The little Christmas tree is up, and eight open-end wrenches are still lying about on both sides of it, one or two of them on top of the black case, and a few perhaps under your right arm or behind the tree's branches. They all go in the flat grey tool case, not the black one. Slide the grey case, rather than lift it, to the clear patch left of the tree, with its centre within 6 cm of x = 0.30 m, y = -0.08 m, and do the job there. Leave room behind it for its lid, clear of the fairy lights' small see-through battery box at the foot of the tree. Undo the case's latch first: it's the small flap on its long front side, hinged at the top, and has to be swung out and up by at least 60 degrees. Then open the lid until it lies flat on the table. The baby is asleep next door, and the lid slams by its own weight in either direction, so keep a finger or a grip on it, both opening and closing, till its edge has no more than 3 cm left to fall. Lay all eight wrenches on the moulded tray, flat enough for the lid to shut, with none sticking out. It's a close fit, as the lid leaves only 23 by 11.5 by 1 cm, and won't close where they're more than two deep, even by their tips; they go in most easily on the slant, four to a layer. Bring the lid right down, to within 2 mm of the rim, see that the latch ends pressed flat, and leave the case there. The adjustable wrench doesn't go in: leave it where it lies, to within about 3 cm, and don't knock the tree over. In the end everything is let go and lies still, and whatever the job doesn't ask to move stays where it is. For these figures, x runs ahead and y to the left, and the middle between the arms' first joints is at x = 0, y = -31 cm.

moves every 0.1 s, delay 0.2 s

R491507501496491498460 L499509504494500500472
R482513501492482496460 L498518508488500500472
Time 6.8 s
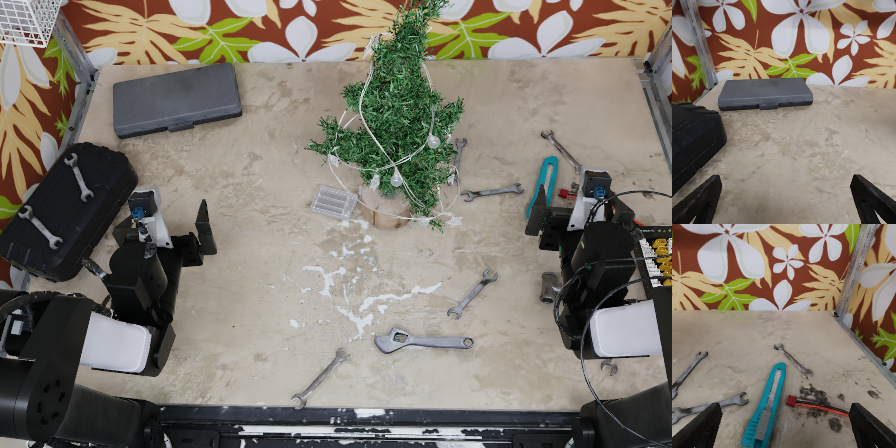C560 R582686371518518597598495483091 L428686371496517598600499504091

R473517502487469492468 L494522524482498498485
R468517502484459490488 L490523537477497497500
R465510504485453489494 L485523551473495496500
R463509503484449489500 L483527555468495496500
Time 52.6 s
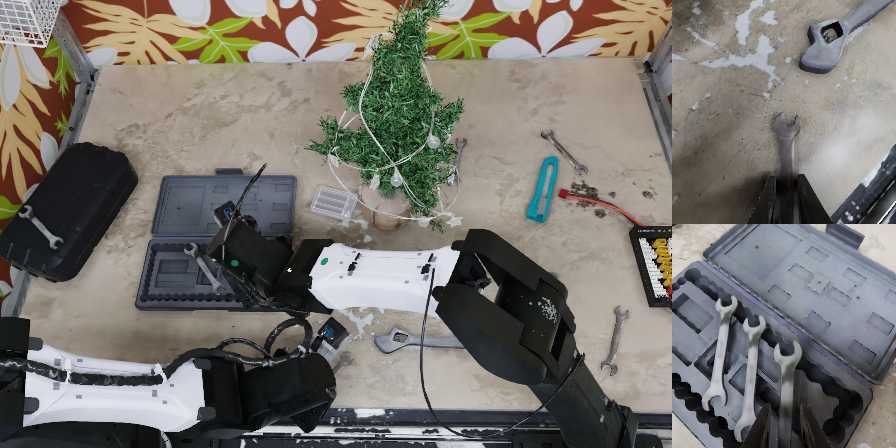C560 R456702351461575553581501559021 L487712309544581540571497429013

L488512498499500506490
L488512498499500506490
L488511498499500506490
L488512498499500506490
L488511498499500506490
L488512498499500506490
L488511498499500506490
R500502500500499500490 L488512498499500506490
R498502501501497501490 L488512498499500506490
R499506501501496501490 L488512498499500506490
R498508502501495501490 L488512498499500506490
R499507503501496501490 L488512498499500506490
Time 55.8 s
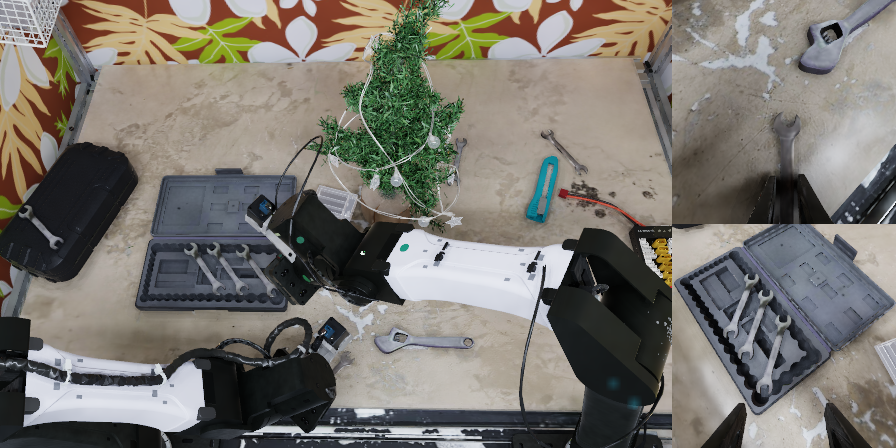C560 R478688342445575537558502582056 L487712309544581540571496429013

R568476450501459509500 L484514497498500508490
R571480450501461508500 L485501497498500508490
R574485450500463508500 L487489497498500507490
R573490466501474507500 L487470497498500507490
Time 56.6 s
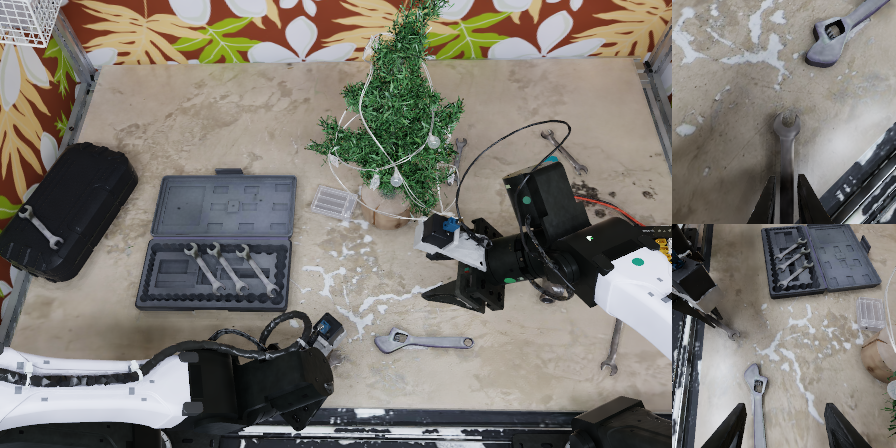C560 R532678336427566521527499596056 L485699308540583539571499430013

R539510561502542504500 L454469534502469499490
R533511567502546504500 L440482544503460499490
R535511573502549503500 L436487548504457499490
R540512573501548502500 L435489550504456498490
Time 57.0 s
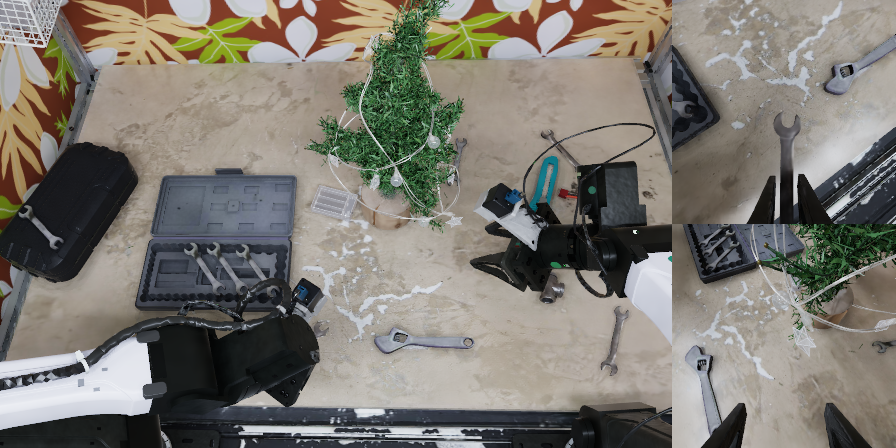C560 R546685353440565546561500579056 L472691318527583548588498453013

R543513571500546501500 L434492550505456499490
R540511571499536501500 L433493550505456499490
R536503575500527500500 L433493549506456499490
R526492584503517500500 L433492550506456500490
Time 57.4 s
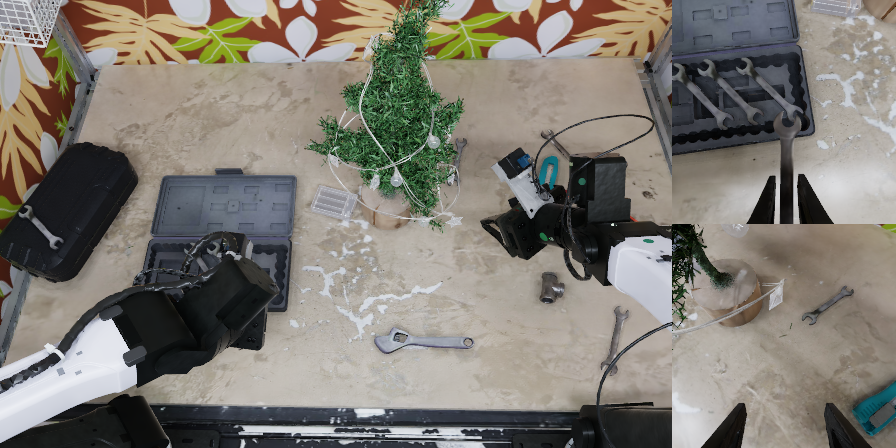C560 R558695371464571561587503549056 L451692334501583555600500499013

R516488585505511500500 L436488553508457499490
R504492574505506501500 L445484554511462499490
R496498561504505501500 L453484553513466499490
R487505545503504501500 L470498541513477499490
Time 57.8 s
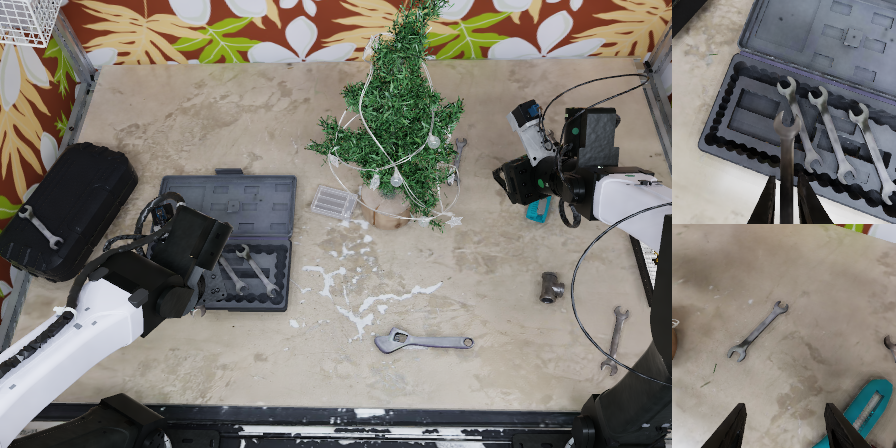C560 R564696397472570566592501539056 L430695347474585547590504543013

R481509536503503501500 L482510531512485499490
R472512527503501501500 L491515519510492500490
R469514522503501502500 L494516512508495501490
R475510517503501502500 L494510509507496501490
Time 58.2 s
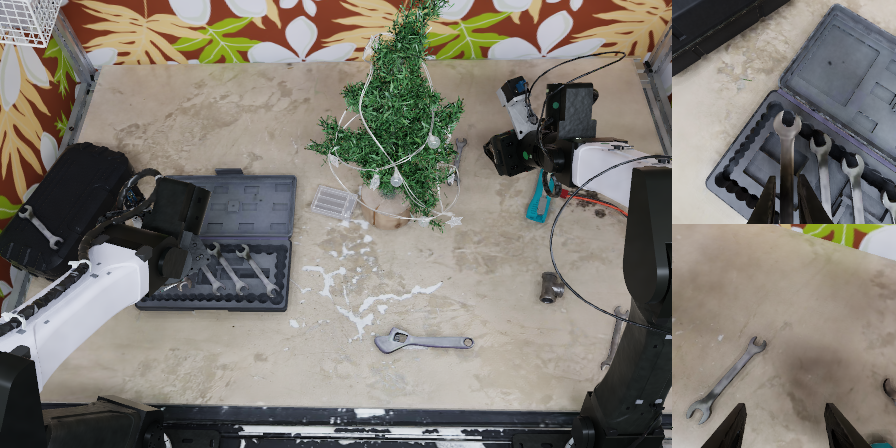C560 R559703407473570566593501538056 L425702353469584545584502554013

R480505514502501502500 L494506508506496501490
R488496511503501501500 L494499509506496501490
R493490510504501501500 L495495509506496501490
R495489508504501501500 L495492509506496501490
